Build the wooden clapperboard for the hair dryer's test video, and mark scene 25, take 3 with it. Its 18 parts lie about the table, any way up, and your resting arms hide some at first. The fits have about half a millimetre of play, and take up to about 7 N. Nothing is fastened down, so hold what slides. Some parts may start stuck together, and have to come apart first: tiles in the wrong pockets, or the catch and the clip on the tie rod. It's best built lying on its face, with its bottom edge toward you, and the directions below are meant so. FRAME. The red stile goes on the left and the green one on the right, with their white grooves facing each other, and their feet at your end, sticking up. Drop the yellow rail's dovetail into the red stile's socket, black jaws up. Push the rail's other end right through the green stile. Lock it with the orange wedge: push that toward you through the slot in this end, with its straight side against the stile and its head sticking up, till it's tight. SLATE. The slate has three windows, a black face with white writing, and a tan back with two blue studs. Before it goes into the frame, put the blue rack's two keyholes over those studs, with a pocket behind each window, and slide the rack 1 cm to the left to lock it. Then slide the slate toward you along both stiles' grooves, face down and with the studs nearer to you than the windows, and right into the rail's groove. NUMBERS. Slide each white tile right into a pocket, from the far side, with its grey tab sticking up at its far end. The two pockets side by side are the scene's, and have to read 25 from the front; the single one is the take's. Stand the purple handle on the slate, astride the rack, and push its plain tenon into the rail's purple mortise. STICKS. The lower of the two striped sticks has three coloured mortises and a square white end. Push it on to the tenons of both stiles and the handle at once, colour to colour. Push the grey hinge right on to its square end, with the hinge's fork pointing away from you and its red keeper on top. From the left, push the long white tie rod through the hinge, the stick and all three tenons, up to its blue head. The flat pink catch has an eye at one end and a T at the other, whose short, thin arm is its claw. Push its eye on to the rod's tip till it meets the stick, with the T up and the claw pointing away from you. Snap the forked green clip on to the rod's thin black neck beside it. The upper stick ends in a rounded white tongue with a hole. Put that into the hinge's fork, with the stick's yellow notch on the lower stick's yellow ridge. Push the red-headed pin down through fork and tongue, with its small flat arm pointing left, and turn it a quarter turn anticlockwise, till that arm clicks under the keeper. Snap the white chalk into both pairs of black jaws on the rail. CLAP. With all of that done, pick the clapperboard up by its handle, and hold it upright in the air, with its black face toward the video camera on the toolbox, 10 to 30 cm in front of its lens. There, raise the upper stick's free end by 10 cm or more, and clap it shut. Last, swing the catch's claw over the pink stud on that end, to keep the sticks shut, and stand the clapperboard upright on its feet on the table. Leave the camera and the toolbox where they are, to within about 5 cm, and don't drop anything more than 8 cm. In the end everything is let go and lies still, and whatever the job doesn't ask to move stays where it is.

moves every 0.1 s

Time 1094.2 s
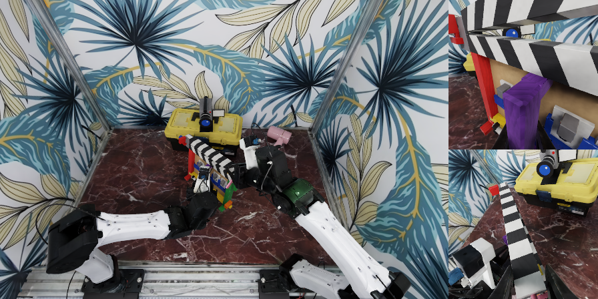C552 R511648342443552564582540540032 L488673351507522597599509491024

R523484506499539538490 L498484502504496489490
R523482506499538540490 L498485502504496490490
R524479506500537543490 L497485502504496490490
R523481506500536545490 L497485503504496489490
R523485506499534547490 L497485503504496489490
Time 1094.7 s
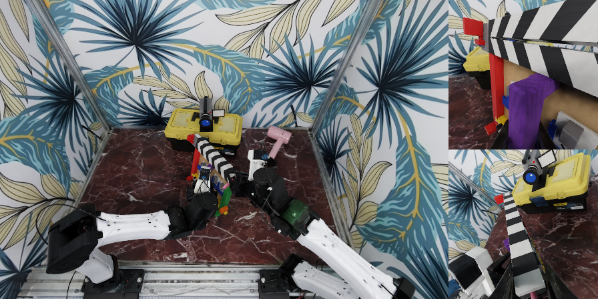C552 R511652340449538577578558523032 L488674351507522597599511491027

R523490505497533547490 L497485503504496489490
R522494504495531549490 L498483503505496488490
R521496504494530551490 L499481503505496486490
R520498504494528554490 L500479504506495484490
R519501504494527555490 L501477504507495482490
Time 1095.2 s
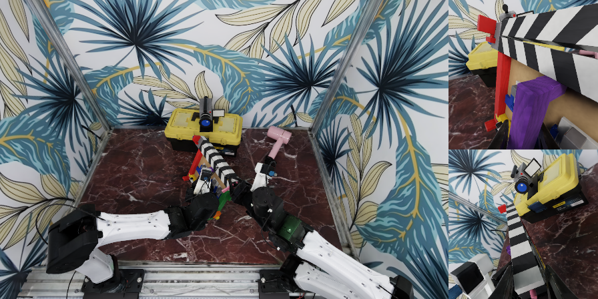C552 R513659339454526585564576511032 L486677350504526597597520490030

R520502503494526557490 L503474504508496479490
R520505503494525559490 L506472504508496476490
R520507502493524560490 L508470503509496473490
R520499504494522554490 L510467504510496470490
R519496510494521552490 L513463504511496466490
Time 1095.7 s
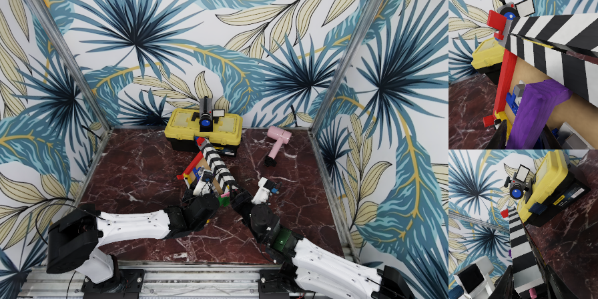C552 R513666337459514590543590505032 L484679350501528596594532490033

R517495514494519550490 L513462505511496464490
R517498515493518549490 L515463505511497464490
R517499515493516542490 L518463503511498464490
R516501514492513535490 L522464501511500464490
R515503514492512530490 L524466501510502464490
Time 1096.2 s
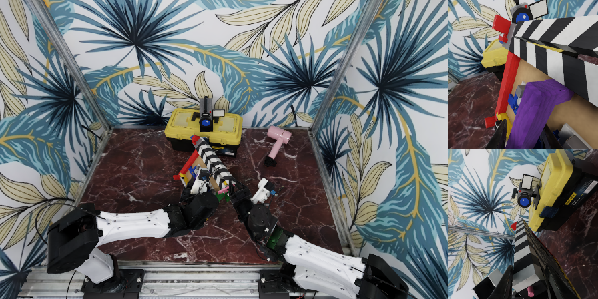C552 R511664341462503592520598505032 L480678352494526597595530498034

R515506513492511526490 L524467502509503466490
R515509514491511521490 L526468502509504468490
R514512514491510517490 L527470501508506471490
R514515512490510514490 L527472501508507472490
R513518510489509513490 L528475500507508473490
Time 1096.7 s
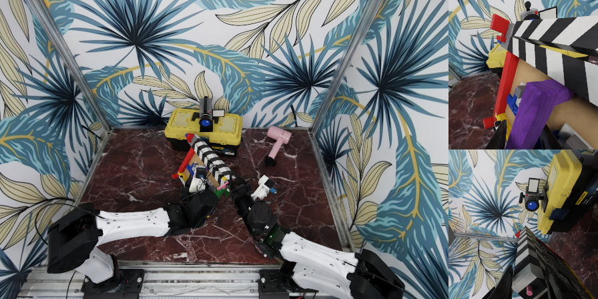C552 R512661344463497593509599507032 L479676353491523597597524504034

R513519507489509512490 L529476499507509474490
R513521506489508511490 L529477499506509475490
R513522505489508511490 L529478498506509475490
R512522505489507510490 L528478499506509476490
R511523505489507510490 L528478499506509477490
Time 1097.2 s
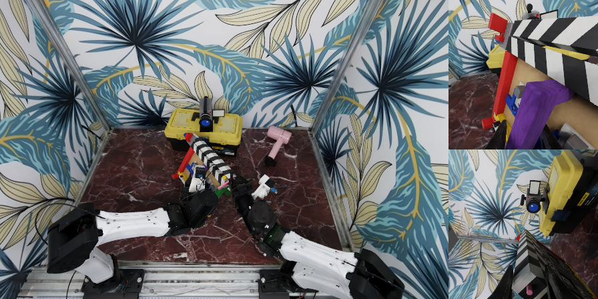C552 R512660344465496593507599507031 L479675353491522597598522504034

R511523505489507510490 L527478499506509477490
R511523504489507510490 L527478499506509477490
R511522504489507510490 L528478499506509477490
R511523504489507509490 L528479499506509477490
R511523504489507509490 L528479499506509477490
R511523504489507509490 L528479499506509477490
R511523504489507509490 L528479499506509477490
R511523504488507509490 L528479499506509477490
R500500500500500500490 L528479499506509477490
L527479499506509477490
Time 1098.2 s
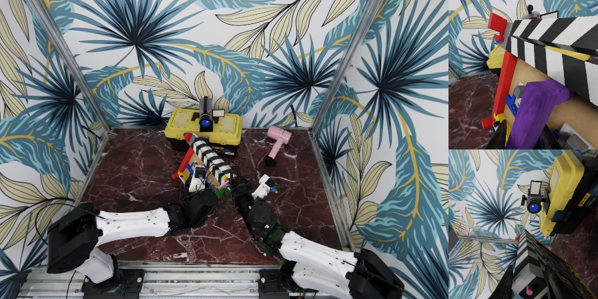C552 R512659345465495593509599509031 L479675353491521597598520505034

L527479499505509478490
R503506501497501503490 L527482499505510480490
R504510501495502505490 L527484498504510482490
R504511501494502505490 L527485498504511483490
R504512501493502505490 L526485498504511484490
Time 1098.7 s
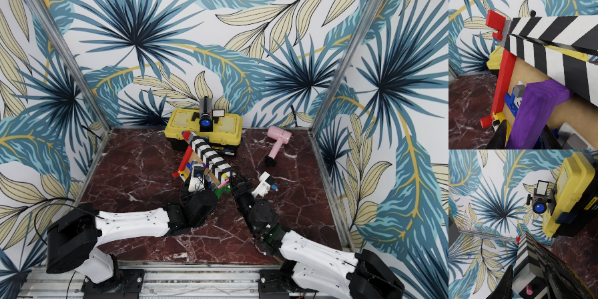C552 R512657345464492593512598513031 L479673353491520598599515506034

R504513501493503506490 L526486498503511484490
R504513501493502506490 L526486498503511484490
R504514502493502506490 L526486499503511484490
R504514502492502506490 L526487499503511484490
R504514502492503506490 L526487498503511484490
R504515501492503506490 L526487498503511485490
R504515502492503506490 L523489499503510486490
R504515502492503506490 L521490499502509488490
R504515502492503506490 L518492499502508490490
R504515502492503506490 L516493499501507492490
R504516502492503506490 L513496499501506494490
R504518502492503506490 L510499500501505495490
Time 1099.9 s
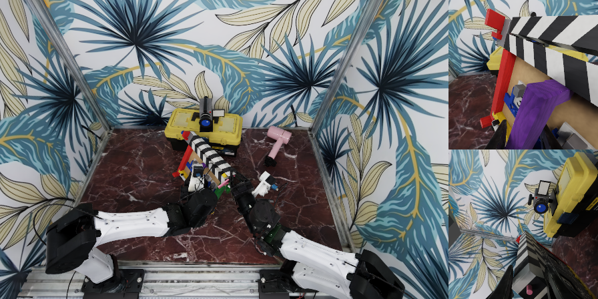C552 R512656345463491593512598514031 L479673353491520598599515506034

R504522502492503506490 L508505500500504497490
R504526503492503506490 L506510501500503499490
R504532503492503506490 L504517502499502500490
R505537503491503505490 L503524503498502501490
R506542503491503505490 L505530504498503501490
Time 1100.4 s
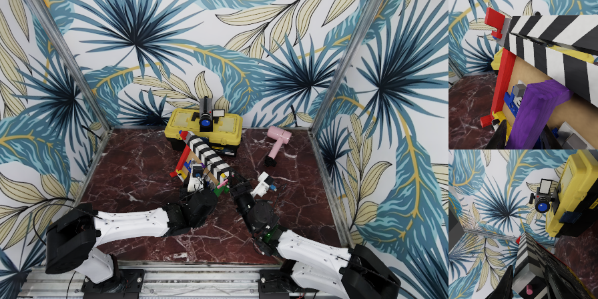C552 R511657345463488592509598516031 L478673353488519597598517509034

R506546503490504503490 L506536505499504500490
R506549503489504503490 L507540505499504499490
R506548503489504502490 L508541506499504498490
R507540502489503502490 L508533505499505498490
R507538502490503502490 L508531504499505498490
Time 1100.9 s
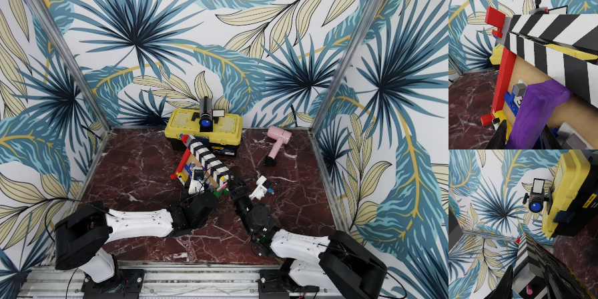C552 R511664346463488592508598516031 L477679354486520597598519510034

R507537501490503502490 L508530504500505497490
R507540501489503501490 L509531504500505497490
R507535501489503501490 L508527504500505497490
R506532500489503502490 L508525503500505497490
R506534500489503501490 L507525503500506498490
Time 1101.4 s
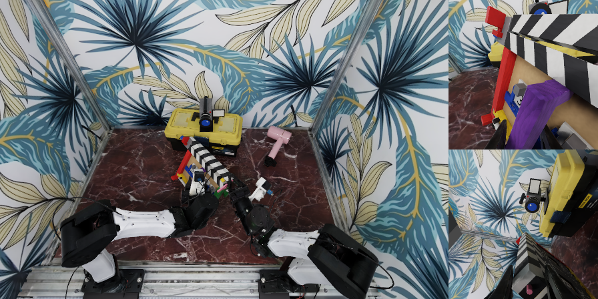C552 R511668347464488592508598516031 L478683354486520597598518510034

R505537500489503501490 L507526503500506498490
R506534500489503502490 L507526503499505498490
R506532500489503502490 L507525503499505498490
R506531500489503501490 L508522502499506497490
R506530499489502501490 L508520502500506497490
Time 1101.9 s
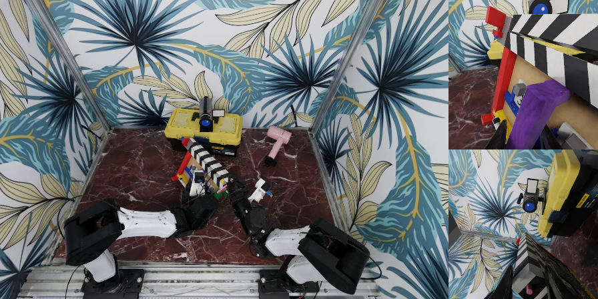C552 R511670347464487592508598516031 L477685355486520597598519511034

R506530499488502500490 L508520502500506497490
R506529499488502500490 L508519502500506497490
R505529499488502500490 L507519502499506497490
R505528499489502501490 L507519502499506497490
R505528499489502501490 L507519502499506497490
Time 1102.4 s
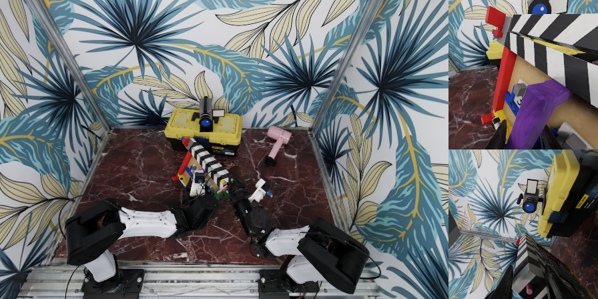C552 R511671347464488593508598516031 L478686355487520597598518510034

R505529499488502501490 L507518501499505498490
R504527499489502501490 L506513501500505498490
R503522499490501502490 L504507501501503499490
R502515499493501503490 L502499501
R501509499495501503490 L501493502503500498490
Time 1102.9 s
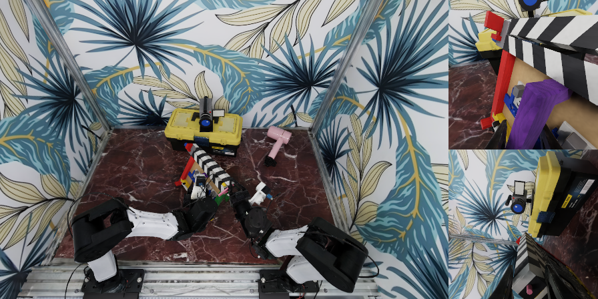C552 R512677347466495594509599508031 L479693354491523597598519504033

R500505499497500502490 L501490502504499497490
R500503500 L501489503504499496490
L501489503504498494490
L501489503504498494490
L501489503504498493490
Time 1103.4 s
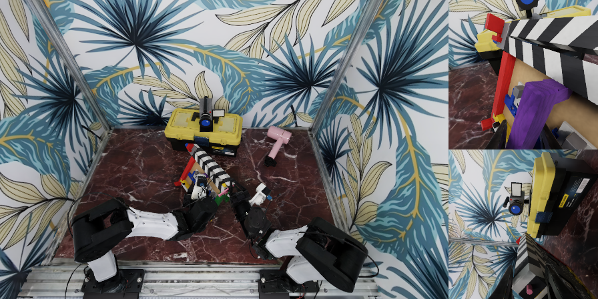C552 R513677347467497594507600506031 L479693354491524597597522503033

L501489503504498493490
L501489503504498493490
L501489503504498493507
L501489503504498493500
L501489503504498493500
L501489503504498493500
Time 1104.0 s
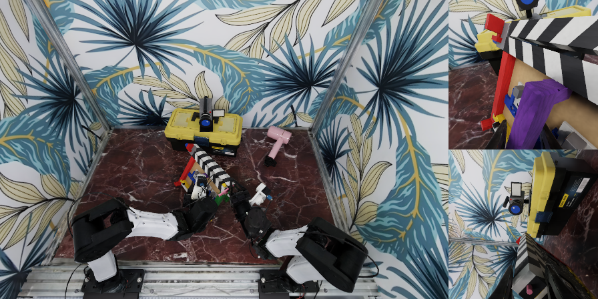C552 R513678347466497594507600506031 L479693354491524597597522503034

L501489503504498493500
L502489502502502493500
L502489502500505494500
L503490502498509494500
L504490501496512494500
L506491501495515495500
L506492501495516497500
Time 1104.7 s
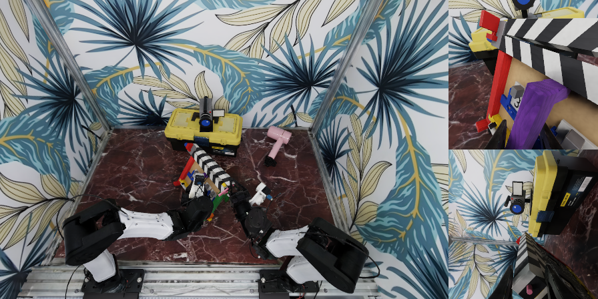C552 R512677347466496594506600507031 L479692354499527596598518496034

L507494500494517498500
R500502500 L507495500494517499500
R500503500 L507496500493518501500
R500503499 L507497499493519502500
R499503499 L507498499494519503500
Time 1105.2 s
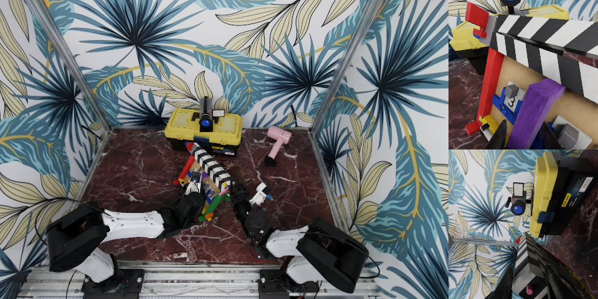C552 R513676347466495594505600507031 L479691354513534593598512482034

R499504499 L506499498494519505500
R499504499 L506500498494519506500
R498504499 L506501498494520506500
R498503499 L506501497494521506500
R498503499 L506502497495521507500
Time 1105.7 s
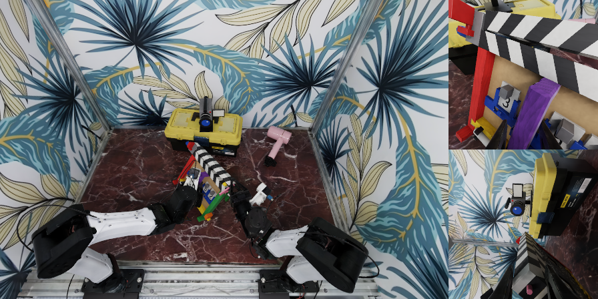C552 R513677347467495594505600506031 L480690354526542587594508468033

R498502499 L506501496495521507500
R498502499 L506501496496522507500
R498501499 L505501496498518507500
R498499499 L504501497500515507500
R498497499 L503502497501512508500
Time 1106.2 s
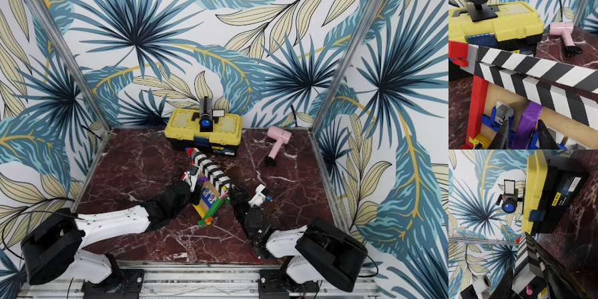C552 R512682346465503594512599502031 L482683355540538583590500457030

R500488501504501503490 L498513497499510513507
R500478502506501507490 L494543490492510522500
R500478502506501507490 L492568485487510529500
R500478502506501507490 L492572484486510530507
R500478502506501507490 L492567484487509528500
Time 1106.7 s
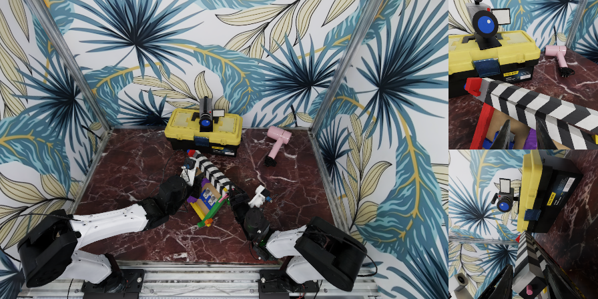C552 R512683346465504594514599501031 L483679357543532585589499455026

R500479502506501507490 L491553485489508524500
R501479502505501507490 L492536488492506519507
R501480503505501507490 L492525491494504515500
R502481503505502507490 L493520493494502511500
R502481503504502507490 L492520494494501510507
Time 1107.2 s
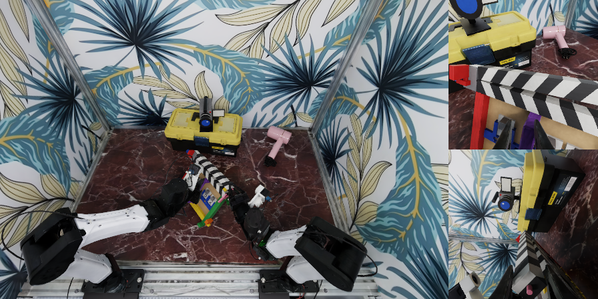C552 R512683346464503593514599502031 L483685355544539581586507450022

R502482503504502507490 L492520494493500509500
R502482503504502507490 L492520494493499508500
R502483502504502507490 L492520494493499508507
R502483502504502507490 L492520494494499507500
R502484502504502507490 L492518495494499506500
